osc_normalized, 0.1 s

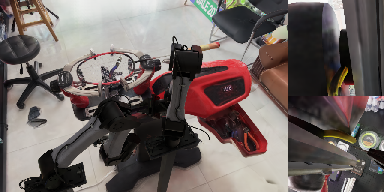R 213 -170 913, 49 74 -45, -86 36 -36, 28. L 218 -39 847, 99 -3 -14, 13 -17 98, 3. Camera -367 23 1752, 59 -22 -77, -35 -94 0

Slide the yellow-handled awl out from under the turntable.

[0.000, 0.000, 0.000, 0.000, 0.000, 0.000, 0.41, 0.000, -0.009, -0.010, -0.002, 0.015, -0.011, 0.21]
